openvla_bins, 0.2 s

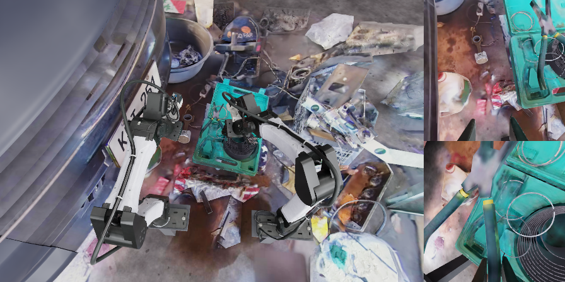R 54 -36 967, -49 12 87, 87 -3 49, 13. L -136 -53 869, 16 -9 98, 93 35 -12, 31. Camera 1276, 1 -49 -87

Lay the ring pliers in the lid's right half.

141 119 140 125 134 139 0 130 128 128 127 129 129 89
